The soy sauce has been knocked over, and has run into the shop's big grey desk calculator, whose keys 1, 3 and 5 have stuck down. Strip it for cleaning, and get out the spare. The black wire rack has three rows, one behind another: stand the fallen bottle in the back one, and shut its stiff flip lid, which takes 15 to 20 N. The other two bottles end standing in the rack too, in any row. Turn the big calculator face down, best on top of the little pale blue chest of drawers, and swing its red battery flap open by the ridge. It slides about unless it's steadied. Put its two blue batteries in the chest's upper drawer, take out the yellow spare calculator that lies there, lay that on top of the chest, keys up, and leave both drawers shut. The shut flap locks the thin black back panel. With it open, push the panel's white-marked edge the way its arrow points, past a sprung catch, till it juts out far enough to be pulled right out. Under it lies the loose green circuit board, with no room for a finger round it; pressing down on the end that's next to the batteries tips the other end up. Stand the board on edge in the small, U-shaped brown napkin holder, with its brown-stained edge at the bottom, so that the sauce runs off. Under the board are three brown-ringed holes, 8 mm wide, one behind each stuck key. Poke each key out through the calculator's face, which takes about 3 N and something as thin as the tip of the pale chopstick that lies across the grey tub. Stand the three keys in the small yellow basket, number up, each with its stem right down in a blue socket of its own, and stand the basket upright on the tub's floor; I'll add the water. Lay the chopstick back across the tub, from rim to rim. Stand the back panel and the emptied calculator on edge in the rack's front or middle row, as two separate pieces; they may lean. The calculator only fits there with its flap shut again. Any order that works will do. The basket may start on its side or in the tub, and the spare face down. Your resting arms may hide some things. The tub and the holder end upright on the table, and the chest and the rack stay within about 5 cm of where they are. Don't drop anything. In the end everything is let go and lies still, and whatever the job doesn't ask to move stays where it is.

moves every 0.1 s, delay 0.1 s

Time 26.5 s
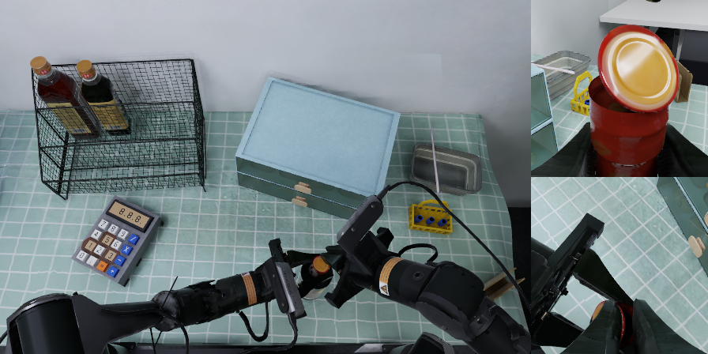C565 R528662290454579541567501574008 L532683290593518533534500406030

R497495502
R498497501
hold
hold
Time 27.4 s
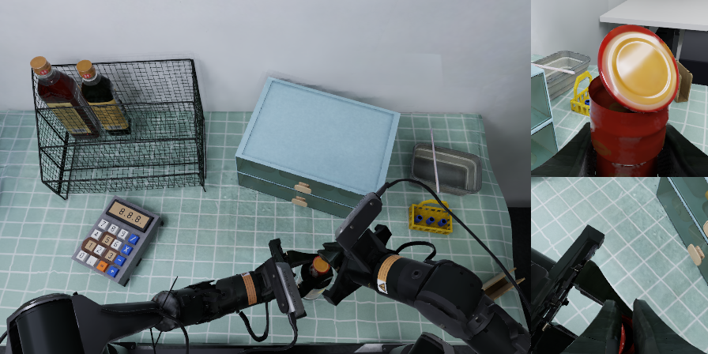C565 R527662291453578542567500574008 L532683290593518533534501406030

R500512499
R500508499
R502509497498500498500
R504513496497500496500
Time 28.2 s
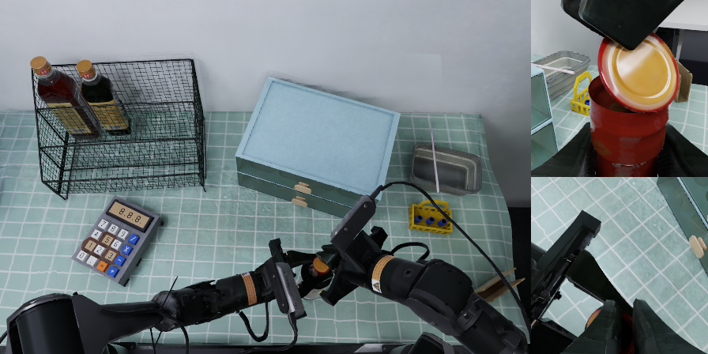C565 R527666291455579541567500575008 L532683290593518533534501406030

R509519494495500493500
R510521494494500492500
R509520494494500492500
R509520494494500492500
R509520494494500493500
R509520494494500493500
R510520494494500492500
R509519494495500493500
R508519494495500493500
R508519494495500493500
R513526492492501490500
R518534489490501487500
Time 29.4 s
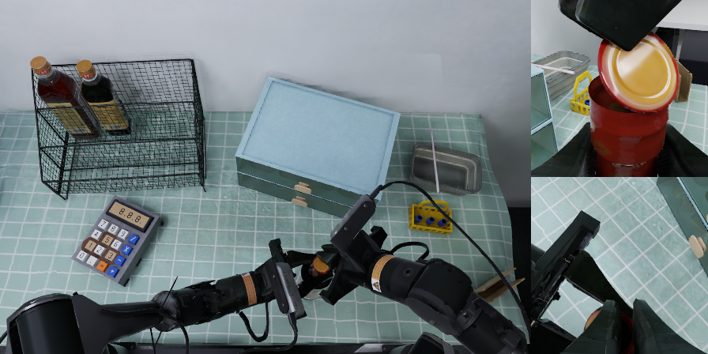C565 R527666292455579541567499575008 L533683290593518533534501406030

R522540486488501484500
R526547484486501481500
R530552482484501479500
R535559480482501476500
R539565477480501473500
R538564477480501473500
R538563476481501474500
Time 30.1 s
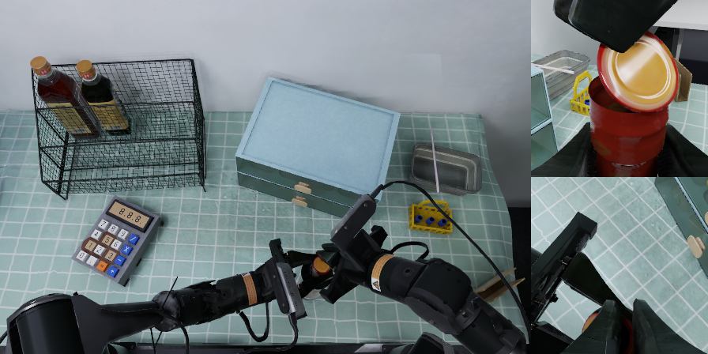C565 R527666292455579541567499574008 L533683290593518533534501406030

R538563476480501474500
R538562475480501474500
R538562475480501473500
R538562475480501473500
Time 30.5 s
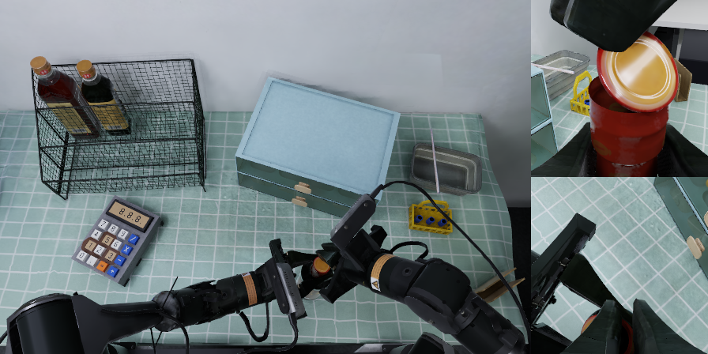C565 R527666292455579542567499574008 L533683290593518533533501406030

R538562474480500474500
R538562474480500473500
R538562475480500473500
R538562474480500473500
R538562474480500473500
R538562474480500473500
R538562474480500473500
R500500500500500500500
hold
R503508498498500497500
R504509497497500497500
R504503497497500497500
R504497497497500496500
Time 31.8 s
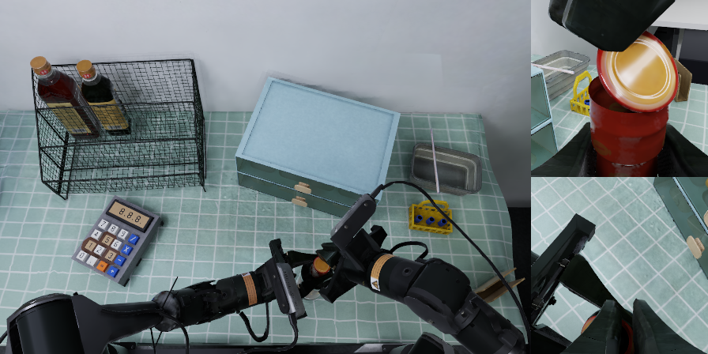C565 R527666292455579542568500574008 L533683290593518533533501406030

R506500493494500494500
R506503489492501492500
R505503491493501494500
R505504493495501496500
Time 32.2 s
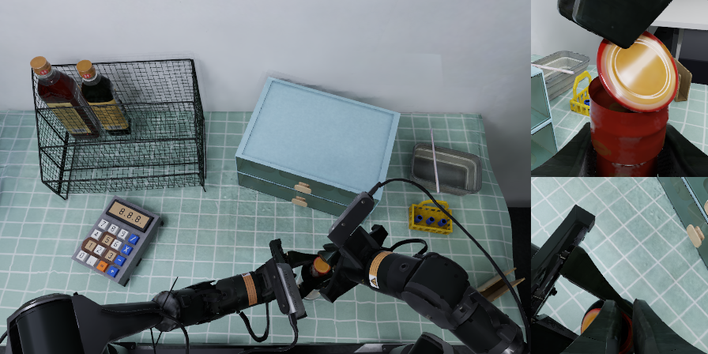C565 R528666292460583538568499573008 L533683290593518533533501406030

R504506494497500497500
R503509494497500498500
R504511495497500498500
R504514495497500498500
R504517494496500497500
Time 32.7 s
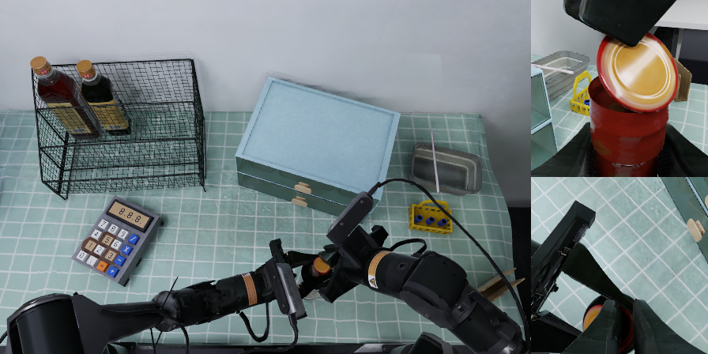C565 R528666291461584538569500573008 L533683290593518533533501406030

R506519492495500495500
R506518492495500495500
R508521491494500494500
R509523491493500493500
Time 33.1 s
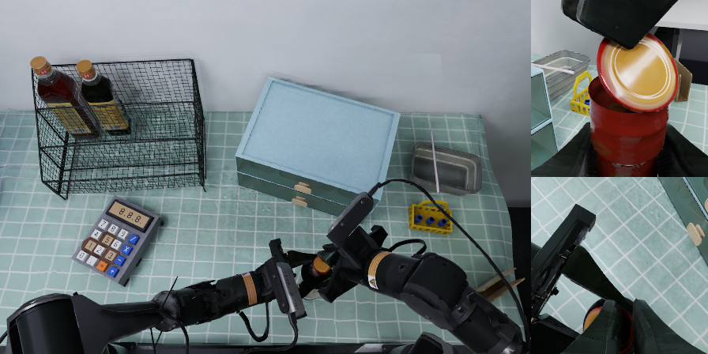C565 R528666292459583539569500573008 L533683290593518533534501406030

R509522491493500493500
R509522490493500492500
R508522490493499492500
R509522491493500493500
R509522491493500493500
R509522490493499492500
R508522490493499492500
R508522490493499493500
R509522491493500493500
R514525497494501489500 L502500493501503501490
R519529502495502485500 L504501486502505501490
R523535501493503482500 L504502484502506501490
R527540499491503480500 L504502483502506501490
